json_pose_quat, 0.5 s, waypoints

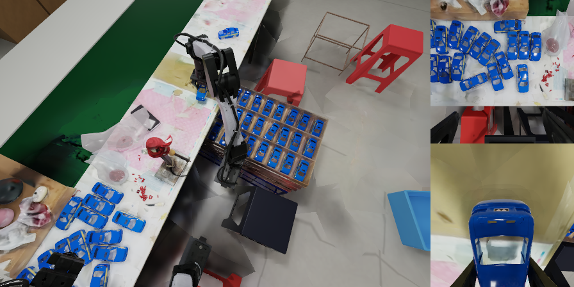R 287 -520 279, -4 6 -100, -99 -14 3, 52. L 272 270 549, 48 -1 -88, -1 -100 1, 92. Camera 0 0 1026, 14 -33 -93, -92 -39 0
{"right": {"position": [0.287, -0.520, 0.279], "rotation": [0.007, -0.754, 0.656, 0.035], "gripper": 0.052}, "left": {"position": [0.272, 0.270, 0.549], "rotation": [0.004, 0.969, -0.002, 0.248], "gripper": 0.092}}

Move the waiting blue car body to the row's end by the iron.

{"right": {"position": [0.296, -0.510, 0.301], "rotation": [0.002, -0.890, 0.456, 0.006], "gripper": 0.042}}
